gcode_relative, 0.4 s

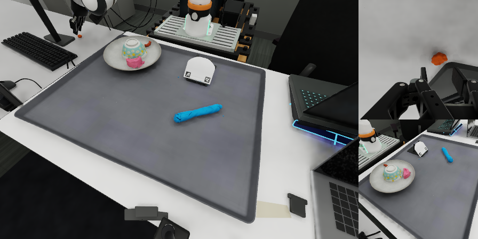R 368 -572 26, 20 -54 -82, 93 36 -1, 41. Camera 900 302 416, -51 -23 -83, -43 90 2

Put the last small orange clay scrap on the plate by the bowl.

G91 G1 X4.0 Y-7.5 Z-23.8 A0.2 B-0.1 C0.1 S40.1
